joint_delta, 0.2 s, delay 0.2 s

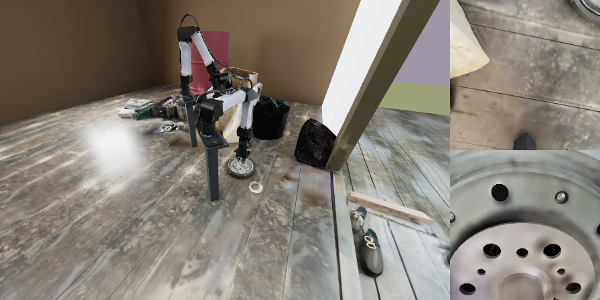R joints 34 179 86 2 1 -1, 273 -125 73, -1 0 -100, 56 -83 0, 30. L joints -34 96 35 -17 1 1, 221 159 399, 17 -12 -98, -58 -81 0, 40. Camera -146 -899 789, 29 76 -58, 94 -35 0

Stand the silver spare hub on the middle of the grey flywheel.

R499507503508499498470 L500500500500500500501
